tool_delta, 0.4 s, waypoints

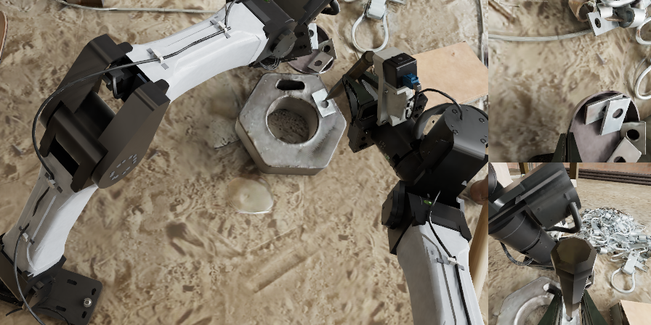R 234 651 335, -39 26 88, 91 -5 42, 20. L 156 784 460, 24 88 42, 94 -32 13, 4. Camera 851, 12 95 30, 99 -12 0

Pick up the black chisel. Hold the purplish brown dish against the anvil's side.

R494500511503498502480 L499499502500500500496
